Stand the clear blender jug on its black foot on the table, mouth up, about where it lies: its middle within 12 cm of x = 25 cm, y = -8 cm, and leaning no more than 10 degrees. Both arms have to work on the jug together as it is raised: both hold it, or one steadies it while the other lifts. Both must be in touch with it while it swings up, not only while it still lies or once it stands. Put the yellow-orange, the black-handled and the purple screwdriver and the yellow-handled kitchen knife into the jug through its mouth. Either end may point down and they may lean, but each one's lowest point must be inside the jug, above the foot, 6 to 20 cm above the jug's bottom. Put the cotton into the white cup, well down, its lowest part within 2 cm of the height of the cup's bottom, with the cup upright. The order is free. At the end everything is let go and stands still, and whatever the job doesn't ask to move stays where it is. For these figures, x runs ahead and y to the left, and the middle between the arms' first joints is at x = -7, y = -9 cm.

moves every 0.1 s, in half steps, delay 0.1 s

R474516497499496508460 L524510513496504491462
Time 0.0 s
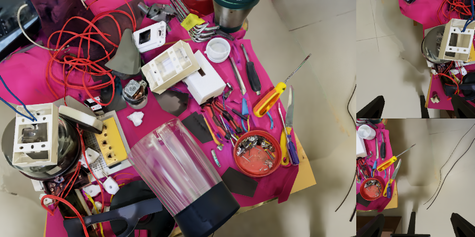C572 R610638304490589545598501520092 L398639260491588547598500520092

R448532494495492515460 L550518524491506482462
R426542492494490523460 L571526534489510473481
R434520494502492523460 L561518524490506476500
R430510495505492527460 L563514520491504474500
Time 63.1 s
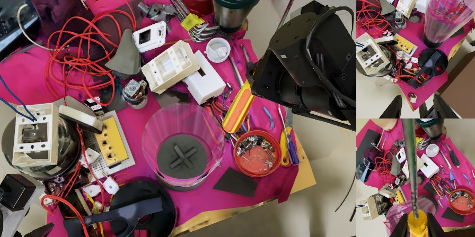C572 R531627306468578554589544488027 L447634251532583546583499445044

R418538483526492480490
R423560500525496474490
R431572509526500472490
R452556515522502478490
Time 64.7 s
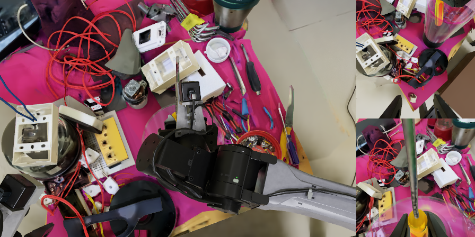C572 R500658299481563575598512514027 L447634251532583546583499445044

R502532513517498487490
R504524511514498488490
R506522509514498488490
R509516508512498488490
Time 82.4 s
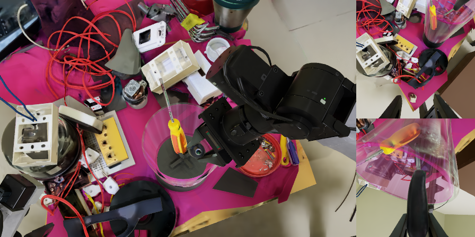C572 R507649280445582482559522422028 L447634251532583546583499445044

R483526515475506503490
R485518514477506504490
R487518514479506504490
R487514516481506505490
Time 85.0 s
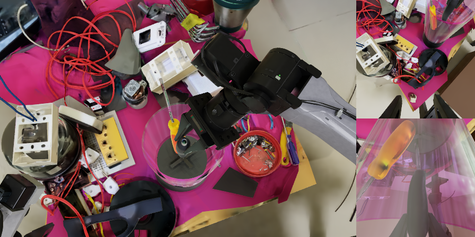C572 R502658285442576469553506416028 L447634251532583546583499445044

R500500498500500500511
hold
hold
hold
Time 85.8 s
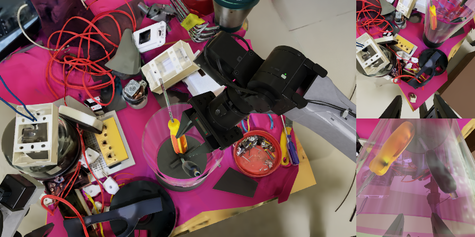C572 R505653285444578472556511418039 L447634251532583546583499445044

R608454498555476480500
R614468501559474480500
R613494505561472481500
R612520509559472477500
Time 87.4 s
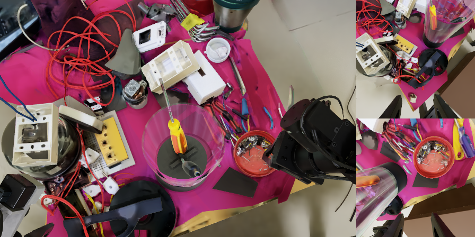C572 R551672280471594518589534468039 L447634251532583546583499445044

R543532543554482492500
R542532549558482493500
R541528544552484494500
R542530545554484492500
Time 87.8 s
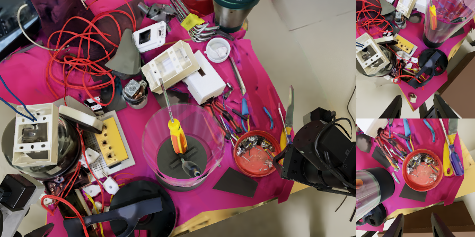C572 R559682280473592530593533482039 L447634251532583546583499445044

R542530549558482493500
R537526544552484494500
R539524544554484492500
R532518549554484494500
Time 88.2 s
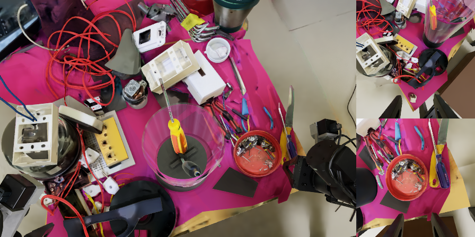C572 R566690281473587541595531496039 L447634251532583546583499445044

R535520543552486494500
R522504543544492494500
R517494542542492496500
R515492541541494498500
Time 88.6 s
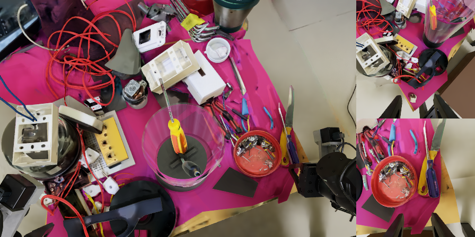C572 R570696282472582549596528508039 L447634251532583546583499445044

R522498537537496497500
R520496534535496496500
R514490535533498498500
R512488533531498498500
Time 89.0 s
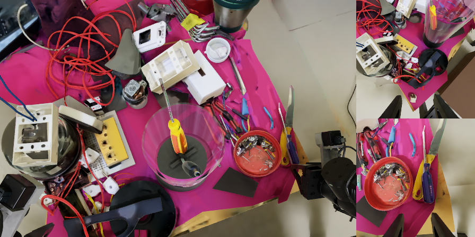C572 R573700283471579554596526514039 L447634251532583546583499445044

R514490531531500498500
R516490532529500497500
R517490530529502497500
R511484530527502499500
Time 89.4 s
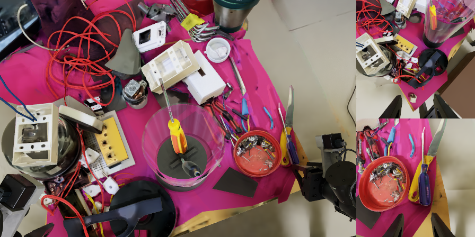C572 R575702283470576557595524518039 L447634251532583546583499445044

R507480528524502501500
R505478527522504500500
R507478528520506500500
R507480526518506499500
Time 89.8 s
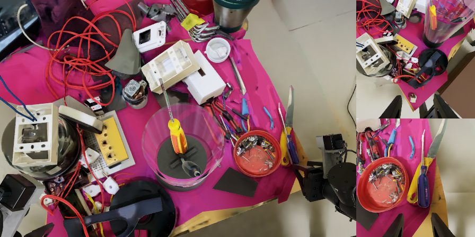C572 R575702283469575559595524519039 L447634251532583546583499445044

R507482526518506499500
R506484522516506499500
R505486517512504500500
R502490511506502499500
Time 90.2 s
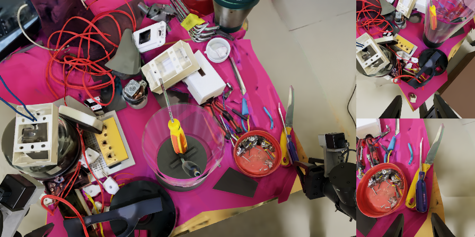C572 R576700286471571564596522519039 L447634251532583546583499445044

R501496504
hold
hold
hold
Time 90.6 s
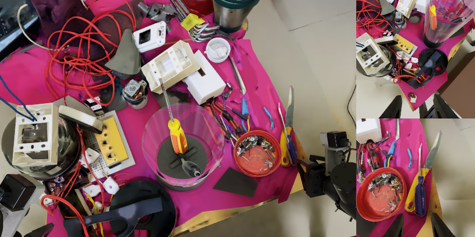C572 R576700287471570565596521519039 L447634251532583546583499445044

R497514504
R496528509
R493542513
R492544513500498502500
R485534514501496504500
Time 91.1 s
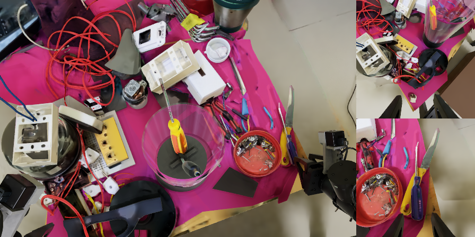C572 R577706288475572565597519517039 L447634251532583546583499445044

R481516513504496509500
R477510514504494509500
R480512508500494508500
R483516505499494506500
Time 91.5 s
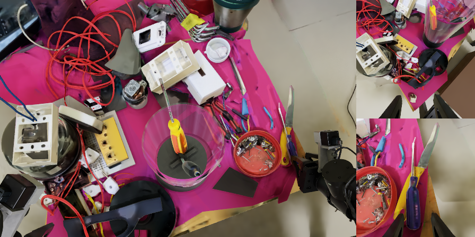C572 R576708291474570567597519517039 L447634251532583546583499445044

R483518503499494506500
R486514499497494506500
R486514499497494506500
R486512499497494506500
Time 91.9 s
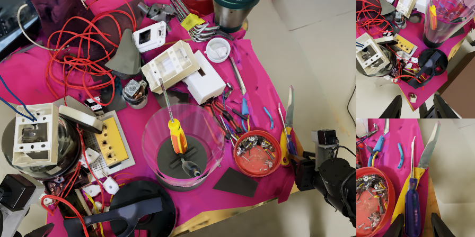C572 R576710292474569568597520517039 L447634251532583546583499445044

R487514495495494503500
R489512492495494503500
R489508492495494503500
R491510492495494503500
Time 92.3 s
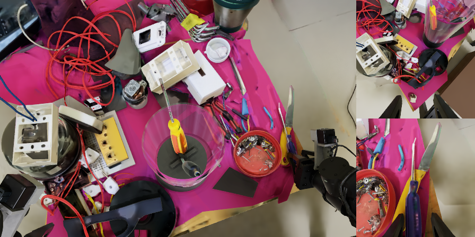C572 R575710292473568568596521517039 L447634251532583546583499445044

R492512490493494503500
R492512490494494501500
R494510491494494501500
R495506493
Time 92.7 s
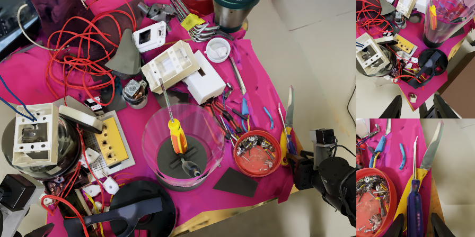C572 R575711292472569567596521518039 L447634251532583546583499445044

R497504495
hold
hold
hold
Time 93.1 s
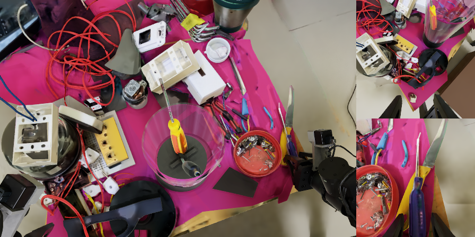C572 R574712291470570565595522520039 L447634251532583546583499445044

R502500500500502500461
R502500500500502500461
R502500500500502500478
R502500500500502500478
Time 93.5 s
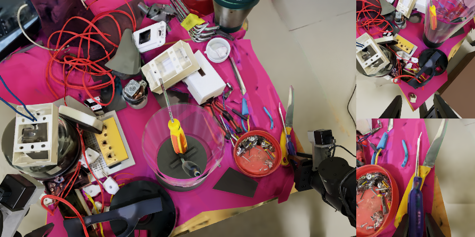C572 R574712291470570565595522520023 L447634251532583546583499445044

R502500500500502500478
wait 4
R500472500
R498442498
R479404490493506507490
R457372488485512514490
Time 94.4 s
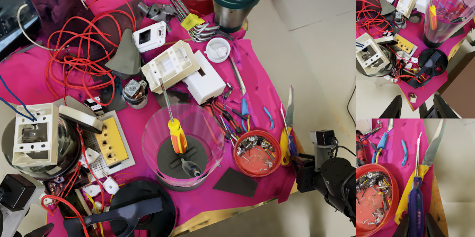C572 R574706291470569565595524519023 L447634251532583546583499445044

R444366473477514516490
R449378460469518514490
R458392451463520511490
R461392450461522511490
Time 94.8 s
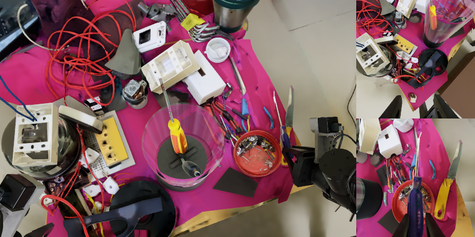C572 R561683288463570560592538513023 L447634251532583546583499445044

R456394451461524513490
R455394449461524513490
R451394448459522515490
R449394448459522515490
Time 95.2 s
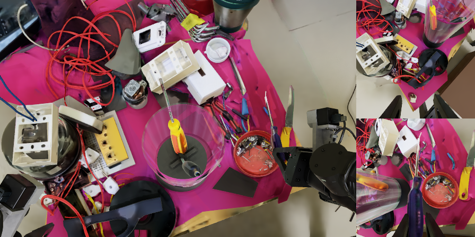C572 R549664283460575552588548499023 L447634251532583546583499445044

R445396445458520517490
R440398438456516516490
R439400436454514518490
R437400435454514518490
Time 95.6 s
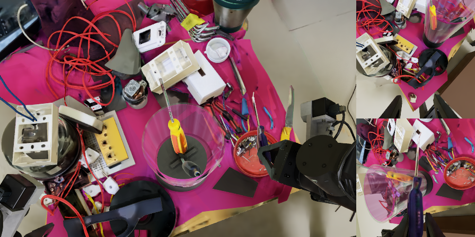C572 R536645278454578543580557483023 L447634251532583546583499445044

R433406434452514517490
R429410434450514515490
R459448448462510507490
R494484458472506499490
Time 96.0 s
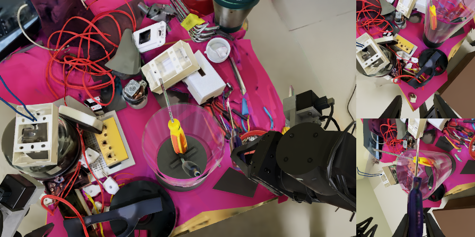C572 R520628273445577533570564467023 L447634251532583546583499445044

R523512466481502490490
R519506473487498493490
R510498478493496497490
R506494481494496499490
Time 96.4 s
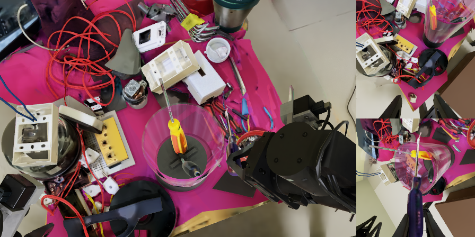C572 R523630270449581529571559461023 L447634251532583546583499445044

R505492485
R502494490
R501500494
hold
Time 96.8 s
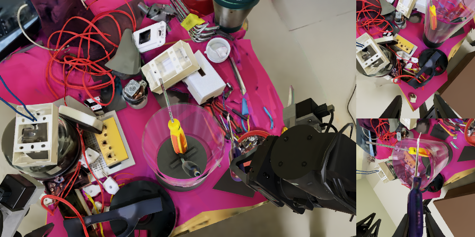C572 R524629269449582526572558461023 L447634251532583546583499445044

hold
hold
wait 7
R468492496489504506490
R440486493476510510490
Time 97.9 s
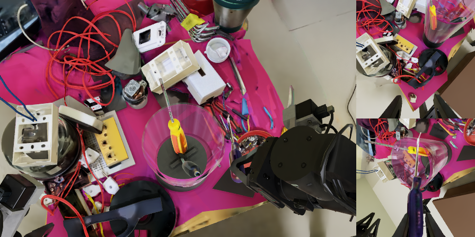C572 R523628268448581526571558461023 L447634251532583546583499445044

R432490491472510509490
R443532498464512499490
R458566504459514492490
R472566507463512493490
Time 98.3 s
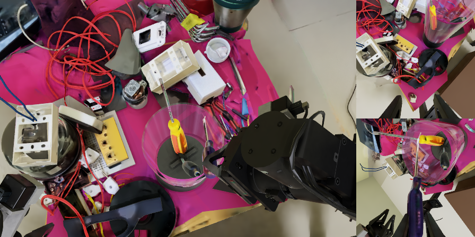C572 R511628268444581518566556450023 L447634251532583546583499445044

R476572522463514493490
R479576535462516495490
R474580540462516495490
R469590545462516495490
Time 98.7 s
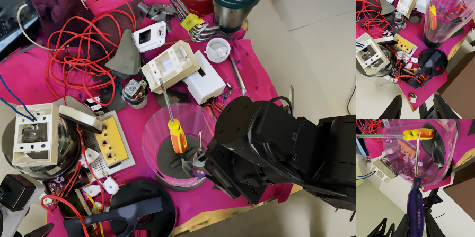C572 R509637272448585508563545437023 L447634251532583546583499445044

R470588543462514497490
R474584542464514497490
R480562531472510499490
R483554525476508499490
